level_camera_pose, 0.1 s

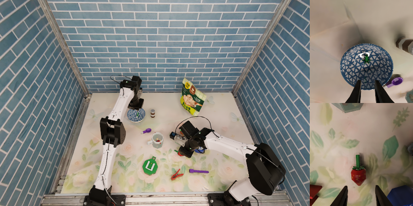R 168 857 358, -21 97 14, 54 -1 84, 41. L -111 805 608, 4 99 15, 97 0 -24, 23. Camera 916, 1 77 63, 100 -1 0
R542714339479597514554499584041 L472701402504599515597500476023

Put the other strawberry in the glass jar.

R541720339480597512552500586041 L472702402503599515597500476024
